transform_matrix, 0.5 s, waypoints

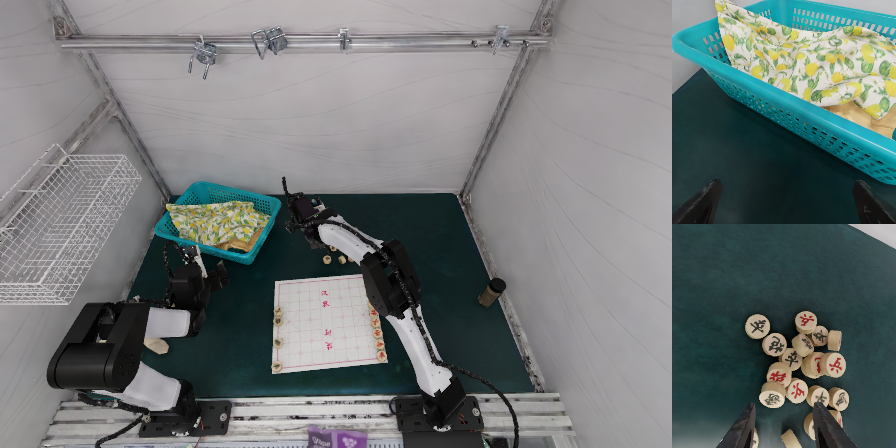R 492 -46 76, 56 -22 -80, 10 -94 33, 40. L 376 330 79, 88 21 -42, 24 -97 1, 93. Camera -127 -52 872, 64 -1 -77, -2 -100 0
right matrix: 0.822 0.096 0.561 0.492 0.259 -0.941 -0.219 -0.046 0.507 0.325 -0.798 0.076; gripper: 0.040
left matrix: 0.408 0.240 0.881 0.376 0.107 -0.971 0.215 0.330 0.907 0.006 -0.422 0.079; gripper: 0.093

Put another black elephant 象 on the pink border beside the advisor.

right matrix: 0.859 0.126 0.497 0.486 0.284 -0.924 -0.258 -0.050 0.427 0.362 -0.829 0.026; gripper: 0.041
left matrix: 0.408 0.240 0.881 0.377 0.106 -0.971 0.215 0.330 0.907 0.006 -0.421 0.079
